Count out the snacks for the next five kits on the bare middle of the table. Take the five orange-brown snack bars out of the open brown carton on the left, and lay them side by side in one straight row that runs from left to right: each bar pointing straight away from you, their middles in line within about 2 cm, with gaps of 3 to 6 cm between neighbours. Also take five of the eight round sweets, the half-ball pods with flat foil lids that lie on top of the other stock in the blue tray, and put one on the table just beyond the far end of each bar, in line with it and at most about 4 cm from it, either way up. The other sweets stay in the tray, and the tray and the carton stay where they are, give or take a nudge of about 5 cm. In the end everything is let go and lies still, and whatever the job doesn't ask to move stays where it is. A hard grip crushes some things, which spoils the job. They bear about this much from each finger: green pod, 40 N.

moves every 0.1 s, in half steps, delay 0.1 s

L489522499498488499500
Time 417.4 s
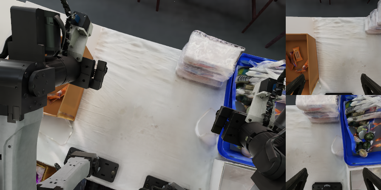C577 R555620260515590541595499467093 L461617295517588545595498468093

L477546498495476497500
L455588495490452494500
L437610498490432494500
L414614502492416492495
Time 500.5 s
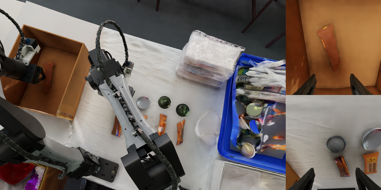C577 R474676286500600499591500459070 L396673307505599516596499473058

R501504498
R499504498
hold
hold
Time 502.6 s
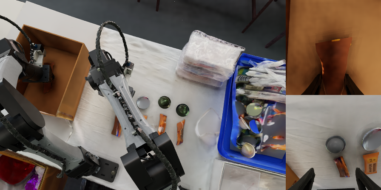C577 R475677286500600499591500459070 L396694312500599517600500501039

L500506500499500498492
L502506499499500498492
L502506499499500498492
L501506498499500498492
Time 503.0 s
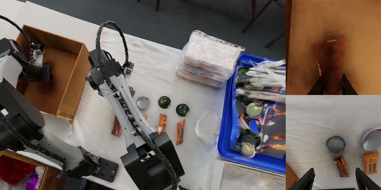C577 R475677286500600499591500459070 L396694312500599517600500502029

L501506498499500498492
L501506498498500499495
L503506497498500499506
L501490498
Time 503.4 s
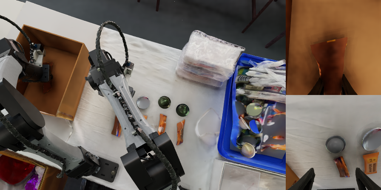C577 R475677286500600499591500459070 L396694312500599517600500502028

L501472498
L502444499
L500414500
L499406502
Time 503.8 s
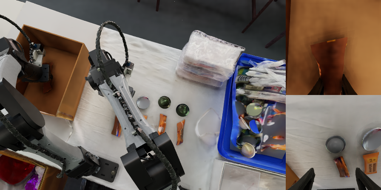C577 R475677286500600499591500459070 L397692312501599515600499502028

L501408502
L503426497
L503442497
L501452498505500503500
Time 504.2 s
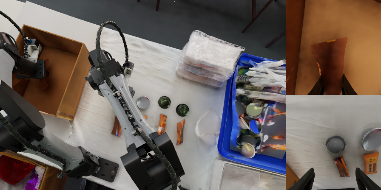C577 R475677286500600499591500459070 L396685312502599514600498502028

L501454502507500504500
L497454505507500504500
L497454505510502506500
L498458507510502506500
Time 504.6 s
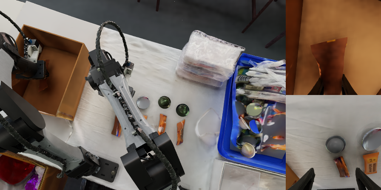C577 R475677286500600499591500459070 L397684311502599513600497502028

L497472505507500504500
L499490502
L500504500
L502506499
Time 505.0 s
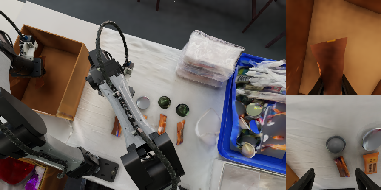C577 R475677286500600499591500459070 L396679312500599517600500502028

L500506500
L500506500
L500506500
L500506500
L500506500
L500506500
L500506500
L500506500
L500506500
L500506500
L500506500
L500504500
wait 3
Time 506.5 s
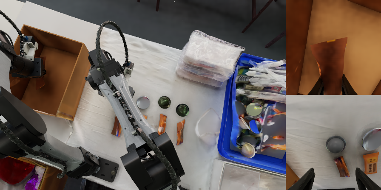C577 R475677286500600499591500459070 L396679312500599517600500502028

hold
R522496490 L507482496500502500500
R543490482499500498500 L513464493500504500500
R585480461497500495500 L523424484500506500500
R618462452500500494500 L531386477500510500500
R639448445502498493500 L545352467502512501500
R643446439502496493500 L558340454502514501500
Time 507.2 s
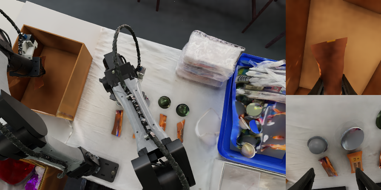C577 R488676280503600495590495457070 L398672311501599515600499500028

R644454435500494492500 L581364431498514501500
R645460431497492490500 L599390414496514499500
R646464426495490489500 L614426398493512498500
R646462426495488489500 L617452388491510496500
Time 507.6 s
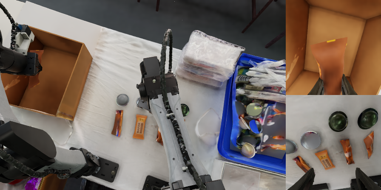C577 R512669272505600495588493454070 L409651304500598519600501493028

R644464425495486489500 L619476386491508496500
R641464423493486489500 L614490391493504498500
R641470423493486489500 L611512396494502500500
R641474423491484488500 L604526400494500502500
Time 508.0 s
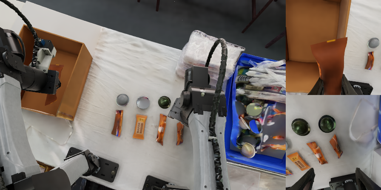C577 R536663263510599494587489452070 L429647288504598517599499485028

R641484423490484486495 L586558411
R638490426488482485495 L571580423497494505500
R639500432489484480500 L548604446500492506500
R644506441490484478500 L531616469506492507500
